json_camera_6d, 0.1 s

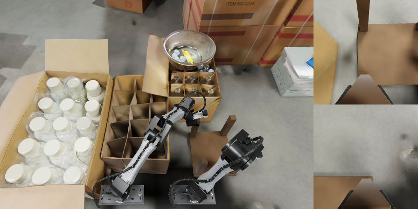R 497 321 1006, 67 40 62, 2 83 -56, 35. L 267 118 1170, 67 42 61, 0 82 -57, 35. Camera 1286, 0 -55 -84
{"right": {"position": [0.497, 0.321, 1.006], "rotation": [0.742, -0.387, -0.547, 0.022, 0.830, -0.558], "gripper": 0.035}, "left": {"position": [0.267, 0.118, 1.170], "rotation": [0.742, -0.382, -0.551, 0.005, 0.825, -0.565], "gripper": 0.035}}

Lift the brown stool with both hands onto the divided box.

{"right": {"position": [0.495, 0.322, 1.006], "rotation": [0.749, -0.374, -0.547, 0.013, 0.834, -0.552], "gripper": 0.000}, "left": {"position": [0.277, 0.098, 1.149], "rotation": [0.706, -0.371, -0.604, -0.010, 0.847, -0.532], "gripper": 0.000}}
